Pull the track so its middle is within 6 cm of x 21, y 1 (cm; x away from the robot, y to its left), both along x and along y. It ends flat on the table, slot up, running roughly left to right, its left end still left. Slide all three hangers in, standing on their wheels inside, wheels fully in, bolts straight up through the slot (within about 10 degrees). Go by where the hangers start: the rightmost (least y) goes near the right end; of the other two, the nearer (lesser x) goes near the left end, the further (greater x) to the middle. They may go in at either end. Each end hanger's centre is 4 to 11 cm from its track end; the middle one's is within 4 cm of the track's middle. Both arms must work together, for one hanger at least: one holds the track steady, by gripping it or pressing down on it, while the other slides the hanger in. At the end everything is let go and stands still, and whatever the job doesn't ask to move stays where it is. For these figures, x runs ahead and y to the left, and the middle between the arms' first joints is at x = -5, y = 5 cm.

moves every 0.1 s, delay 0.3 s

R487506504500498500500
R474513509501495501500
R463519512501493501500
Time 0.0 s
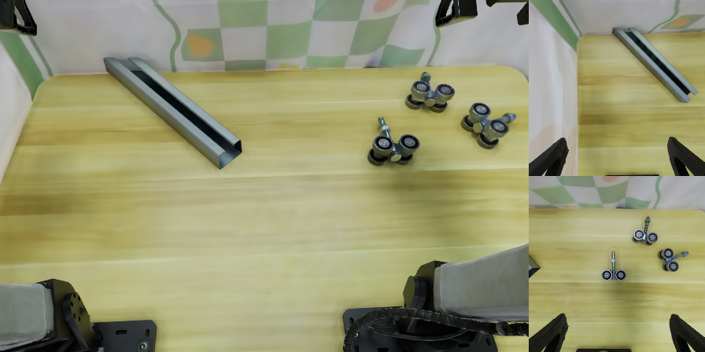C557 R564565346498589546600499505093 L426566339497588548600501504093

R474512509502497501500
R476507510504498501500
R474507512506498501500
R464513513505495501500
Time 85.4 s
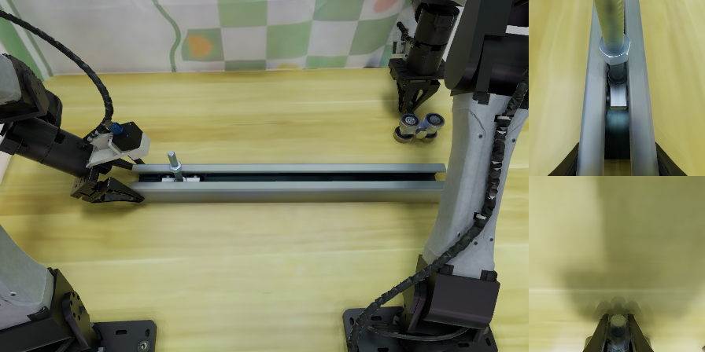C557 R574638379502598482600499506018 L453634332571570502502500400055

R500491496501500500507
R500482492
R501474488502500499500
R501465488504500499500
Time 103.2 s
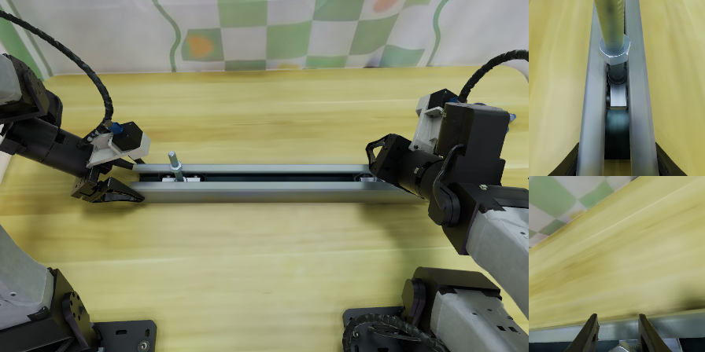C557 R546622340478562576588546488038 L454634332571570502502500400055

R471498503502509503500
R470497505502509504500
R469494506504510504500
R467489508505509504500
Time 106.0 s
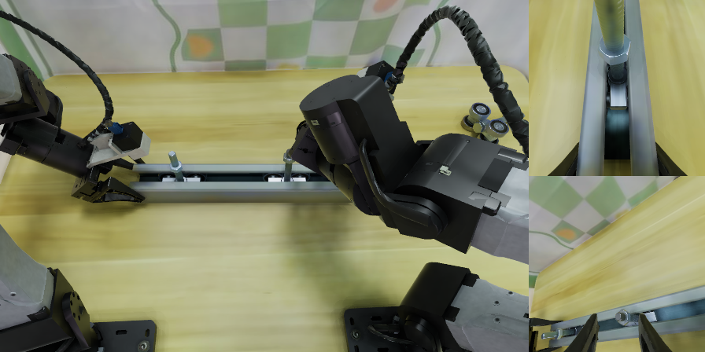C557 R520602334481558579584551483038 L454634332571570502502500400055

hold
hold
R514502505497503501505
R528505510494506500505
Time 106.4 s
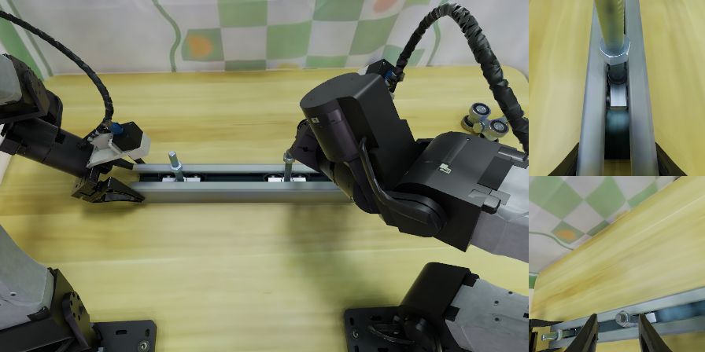C557 R520602334481558579584551483038 L454634332571570502502500400055

R538507513491508500500
R527505507492504500500
R525506506491502500506
R526508506490502500506
R534510510489504499500
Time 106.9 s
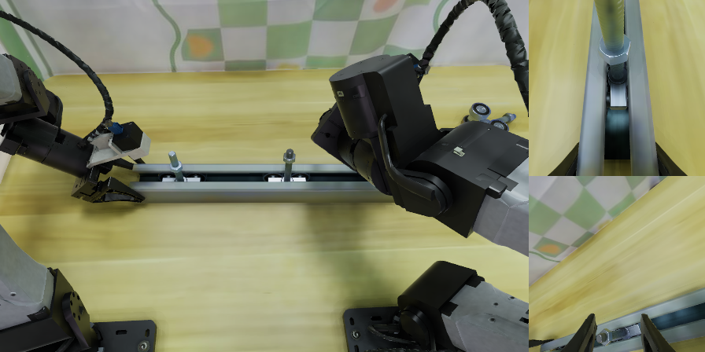C557 R530603339490562578581550470042 L454634332571570502502500400055

R524510506491502499500
R523510506491501500505
R525509508490501500505
R534508511489504500500
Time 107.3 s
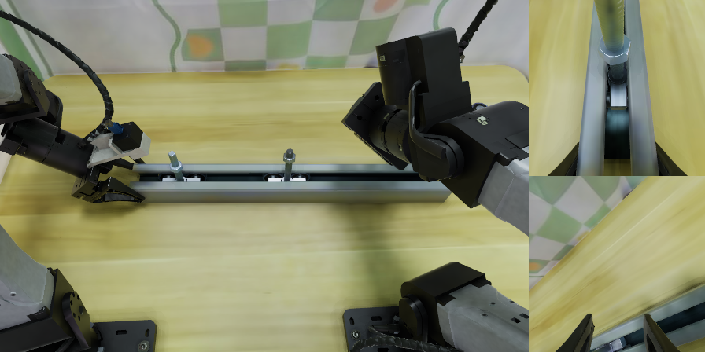C557 R544605343498570571577546457046 L454634332571570502502500400055

R524507508492502500500
R523507507492501500505
R526508508491502500505
R535509512490505500500
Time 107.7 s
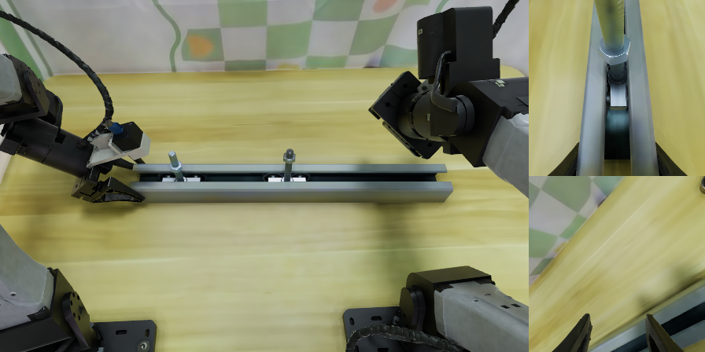C557 R553606347503576565574542448050 L454634332571570502502500400055

R526508509492504500500
R525508508491503500505
R528508509491504500505
R536508511489506500500
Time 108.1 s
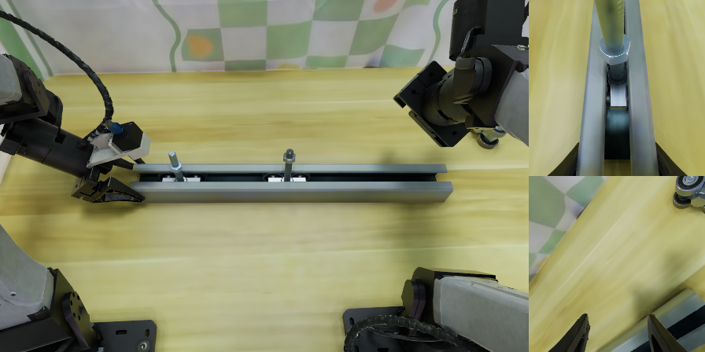C557 R564609351508581557570536439054 L454634332571570502502500400055

R528509507491505500500
R526509506491504500505
R529510506490505500505
R535511510488507500500
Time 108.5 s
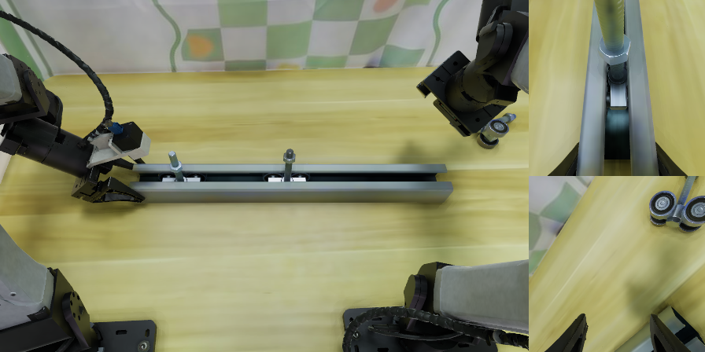C557 R575610355512586549566531431058 L454634332571570502502500400055

R529510506490506500500
R528511504489506500505
R531511502488507499505
R539511506487509499500
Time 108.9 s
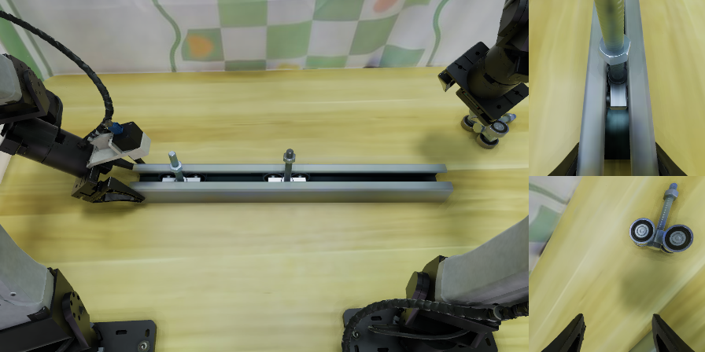C557 R586612360515590542560525424062 L454634332571570502502500400055

R531512502488507499500
R531513500487507499506
R531513499486508499506
R534512502486508499500
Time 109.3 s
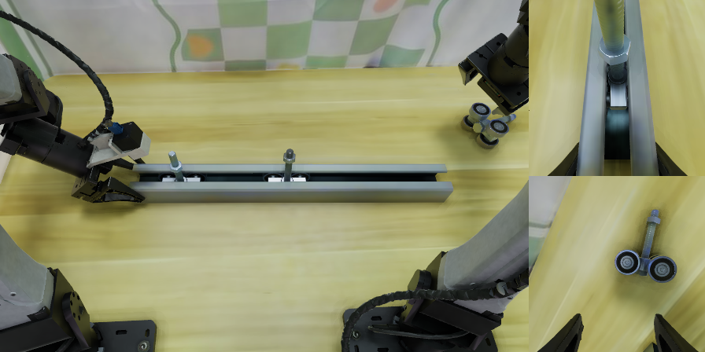C557 R597613365518593533554519418066 L454634332571570502502500400055

R530513498487508499500
R521516494488507500500
R515518492489506500500
R511519492490505500500
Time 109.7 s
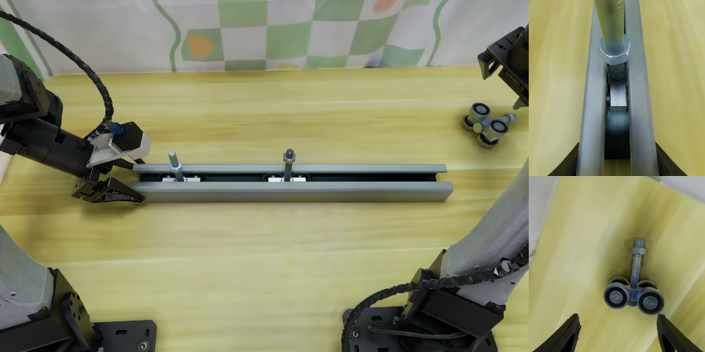C557 R608615369521595524549512413071 L454634332571570502502500400055

R510518492491504500500
R508515493493504500500
R508513494494504500500
R507513494494504500500
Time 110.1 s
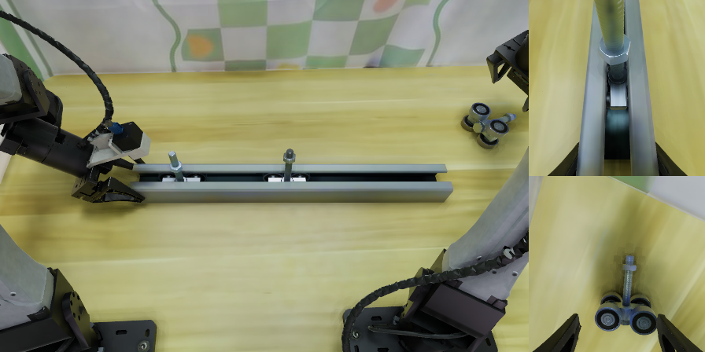C557 R613619370522596517545506411071 L454634332571570502502500400055

R507513494494504500500
R507514494494504500500
R505512493494504500500
R503510492495504500500
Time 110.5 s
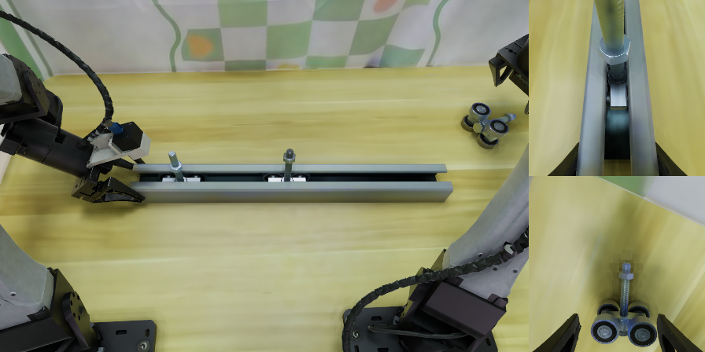C557 R616621371522596515544504410071 L454634332571570502502500400055

R501509491495503501500
R500508491495503501500
R500508491495503501500
R499508492495502500500
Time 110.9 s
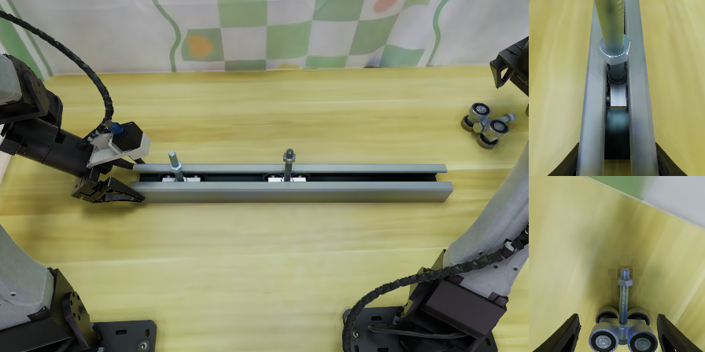C557 R617622372523596514543503410071 L454634332571570502502500400055

R499507493496502500500
R499505495497501500500
R499504497
R499503498
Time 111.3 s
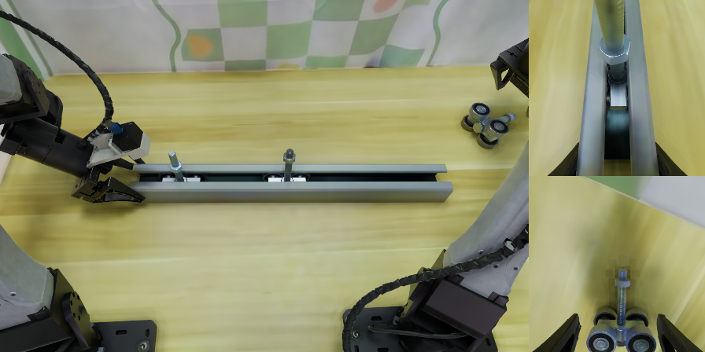C557 R618623371523597512542501409071 L454634332571570502502500400055

R499502499
hold
hold
hold
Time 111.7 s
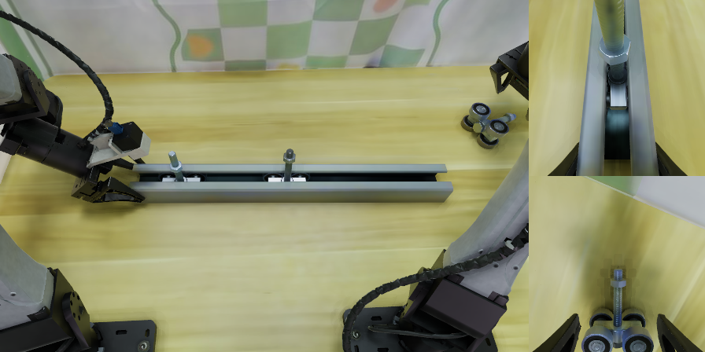C557 R618624370523597510541499409071 L454634332571570502502500400055

R505511503500500500467
R509520505500499500467
R511525506500499500481
R513523506
R510513506
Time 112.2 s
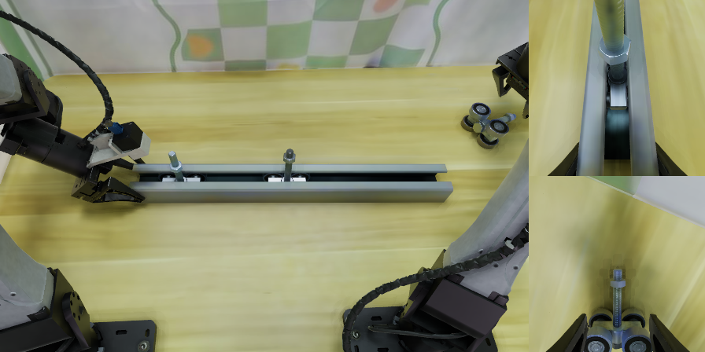C557 R618626370522597508541498409039 L454634332571570502502500400055

R506510505
R504510504
R503512503
R502513502
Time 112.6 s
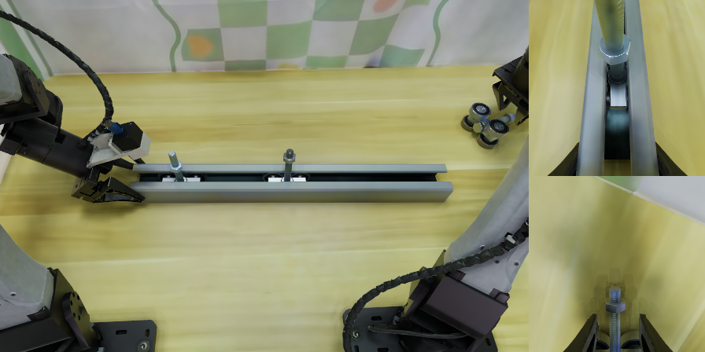C557 R621632371522597507540498408039 L454634332571570502502500400055

R503513502
R503512502
R503512502
R502510501
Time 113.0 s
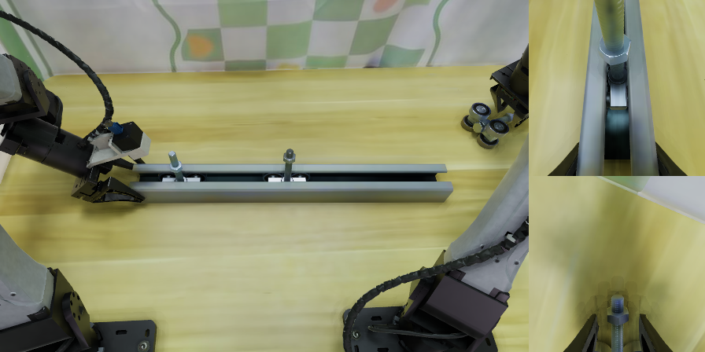C557 R621635371523597508540498408039 L454634332571570502502500400055

R502507500
R501504500
R501503501
R501503500
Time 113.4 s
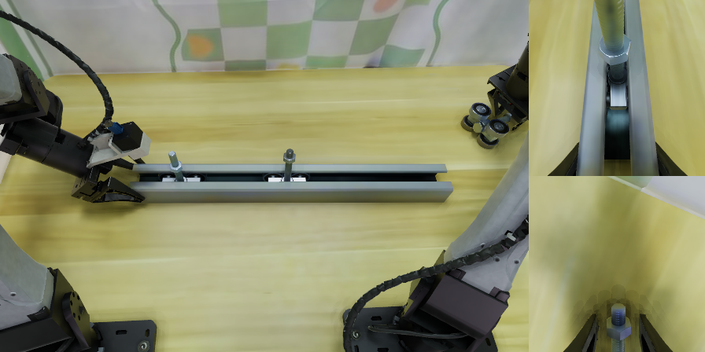C557 R622637372523597508540498408039 L454634332571570502502500400055

R501503500
R501503500
hold
hold
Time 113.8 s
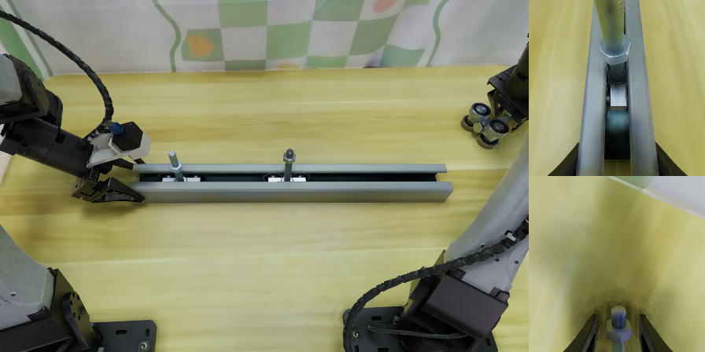C557 R622638372523597509541498409039 L454634332571570502502500400055

hold
hold
hold
hold
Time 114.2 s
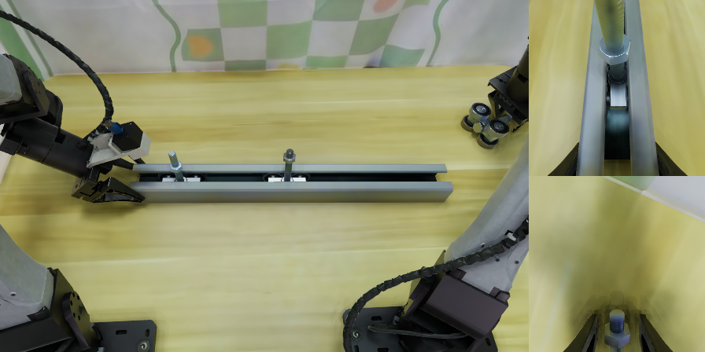C557 R622638372523597509541498409038 L454634332571570502502500400055

R498500500500500501495
R499500500500500501495
R499500500500500501494
R499500500500500501494
R499500499500500500494
R500500499500500500494
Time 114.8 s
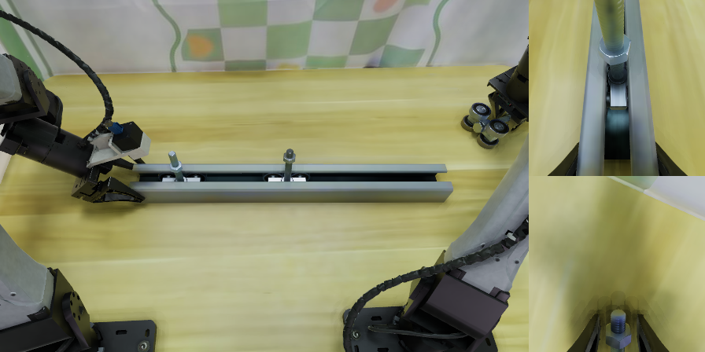C557 R622638372523597509541499409034 L454634332571570502502500400055

R500500499499500500494
R500500499499500500494
R500500499499500500494
R501499500500500499494
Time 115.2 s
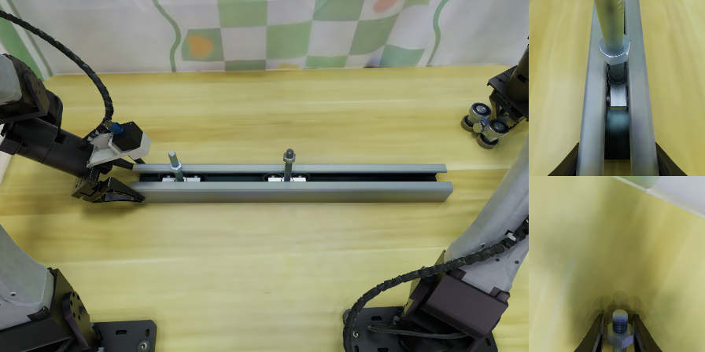C557 R622638372522597510542500409025 L454634332571570502502500400055

R501499500500500499494
R501499500500500499494
R501499500500500499494
R501499499500500499495
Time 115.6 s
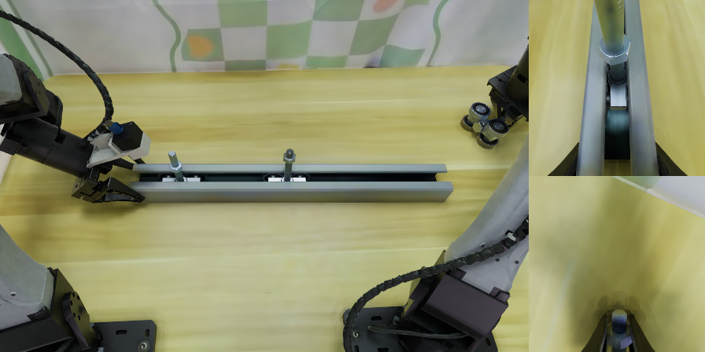C557 R622638372522597510542500409018 L454634332571570502502500400055

R501499499500500500495
R496490497498500504507
R492481495496500508500
R487472494495500511500
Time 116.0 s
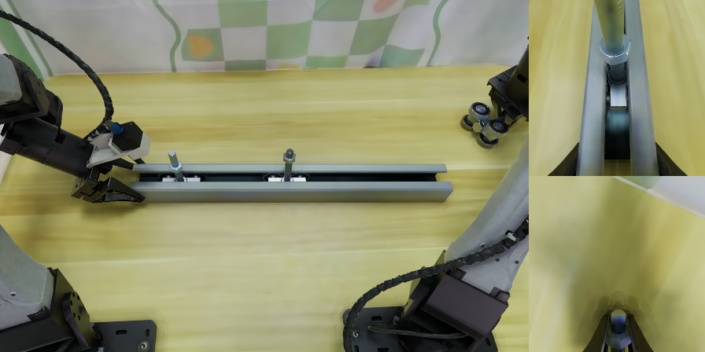C557 R622638372522597510542500409018 L454634332571570502502500400055

R484463495496500513500
R479458495496500515500
R475459492495500517500
R470463488494501519500
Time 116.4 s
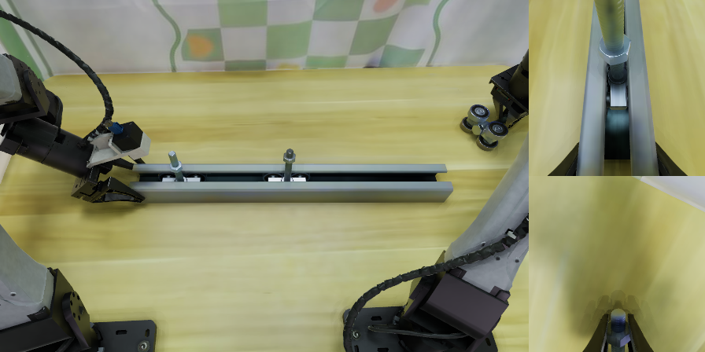C557 R620634370516599504542497409018 L454634332571570502502500400055

R466464483492501520500
R471473485494501516500
R478480489496501512500
R484486492498501508500
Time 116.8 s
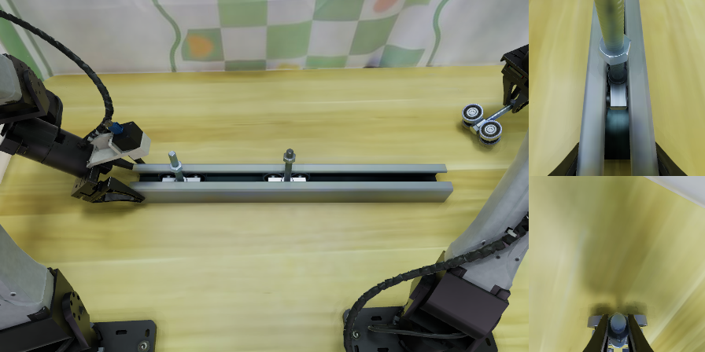C557 R617625370505600500542498409018 L454634332571570502502500400055

R489488496500501506500
R492487500502501504500
R493487501503501504500
R494488501502501503500
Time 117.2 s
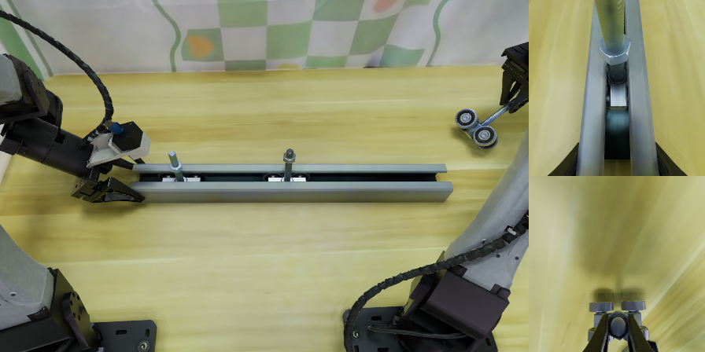C557 R612623366496600493542495410018 L454634332571570502502500400055

R496490501
R498492500
R499495500
R499497499
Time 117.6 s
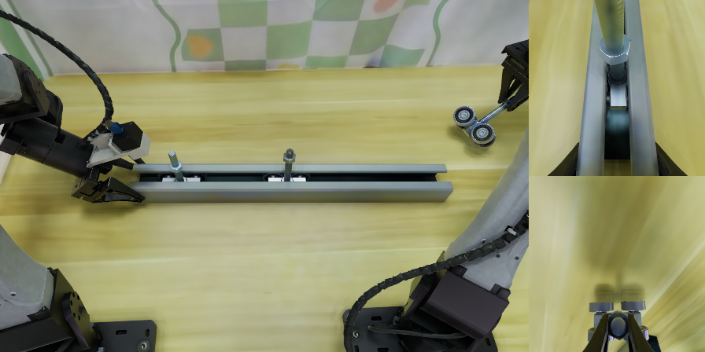C557 R611621367493600495542498409018 L454634332571570502502500400055

R500497500
R501498500
R501498500
R501498500
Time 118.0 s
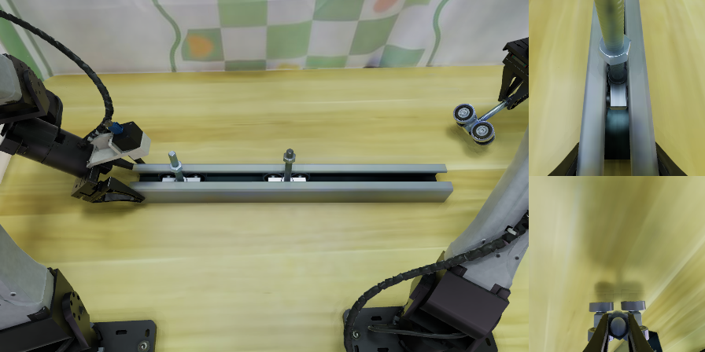C557 R610620367492600495542498409018 L454634332571570502502500400055

R501498500
R501498500
R501498500
R501498500
R500498501
R500498501
R500498501
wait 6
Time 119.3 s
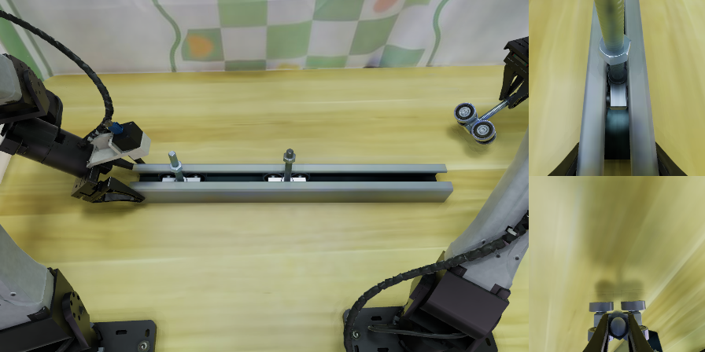C557 R611619367493600495541499409018 L454634332571570502502500400055

R498490490504495497500
R495480480507491493500
R494479476511486490500
R498481482515483487500
R503492488517481485500
R506503491516480485500
